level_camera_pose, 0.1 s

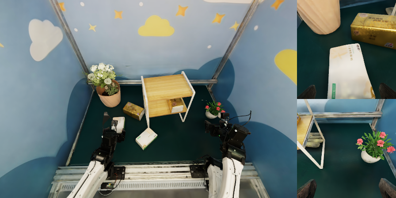R 418 668 359, 0 43 90, 100 0 0, 91. L -210 777 359, -5 49 87, 99 15 -3, 92. Camera 875, 1 78 63, 100 -2 0
R604667340500543590600500500091 L447694340495549587599515497092

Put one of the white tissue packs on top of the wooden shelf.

L448693344492544589598520499092
